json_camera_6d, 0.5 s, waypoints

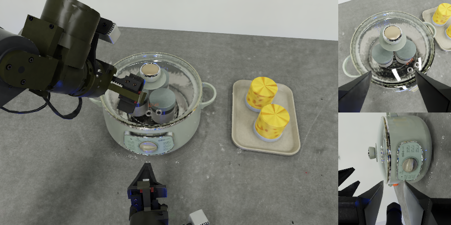R -40 111 487, -6 -65 75, -1 76 65, 30. L -90 -47 498, 30 3 95, 88 38 -29, 65. Camera 605, 0 -60 -80
{"right": {"position": [-0.040, 0.111, 0.487], "rotation": [0.998, -0.028, 0.054, -0.014, 0.757, 0.654], "gripper": 0.030}, "left": {"position": [-0.090, -0.047, 0.498], "rotation": [0.376, -0.922, -0.089, 0.876, 0.385, -0.291], "gripper": 0.065}}

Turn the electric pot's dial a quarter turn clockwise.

{"right": {"position": [-0.034, 0.116, 0.487], "rotation": [1.000, -0.026, 0.012, 0.011, 0.751, 0.660], "gripper": 0.031}, "left": {"position": [-0.100, -0.034, 0.485], "rotation": [0.371, -0.924, -0.094, 0.878, 0.382, -0.288], "gripper": 0.066}}
